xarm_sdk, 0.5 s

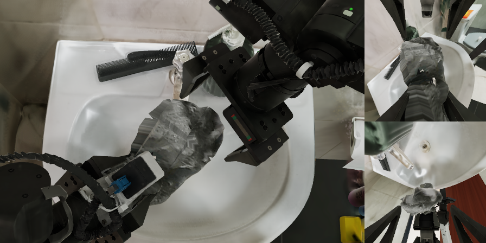R 284 11 152, -7 51 -86, -90 -40 -16, 93. L 240 115 121, 41 -71 -57, -90 -41 -15, 50. Camera 148 77 663, 27 -6 -96, -21 -98 0
right.set_servo_cartesian([283.6, 11.1, 151.8, -169.5, 29.0, -61.1])
right.set_gripper_position(844)
left.set_servo_cartesian([240.0, 115.3, 121.2, -165.4, -53.6, -77.5])
left.set_gripper_position(453)

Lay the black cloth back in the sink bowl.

right.set_servo_cartesian([283.1, 26.1, 119.5, -171.0, 28.6, -62.4])
right.set_gripper_position(850)
left.set_servo_cartesian([239.2, 115.5, 120.2, -165.9, -53.5, -77.2])
left.set_gripper_position(115)
